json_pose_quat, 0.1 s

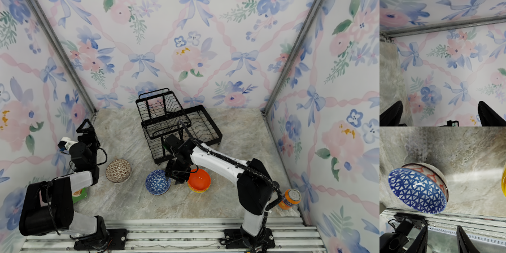R 203 21 132, -14 37 -92, -27 -91 -32, 37. L 409 406 233, 95 29 6, -1 -15 99, 93. Camera -125 -42 895, 64 -2 -77, -1 -100 2
{"right": {"position": [0.203, 0.021, 0.132], "rotation": [0.177, -0.972, 0.124, 0.094], "gripper": 0.037}, "left": {"position": [0.409, 0.406, 0.233], "rotation": [0.391, 0.445, 0.523, 0.613], "gripper": 0.093}}

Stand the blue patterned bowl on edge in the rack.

{"right": {"position": [0.195, 0.021, 0.123], "rotation": [0.167, -0.971, 0.124, 0.115], "gripper": 0.036}, "left": {"position": [0.413, 0.412, 0.248], "rotation": [0.406, 0.424, 0.524, 0.618]}}
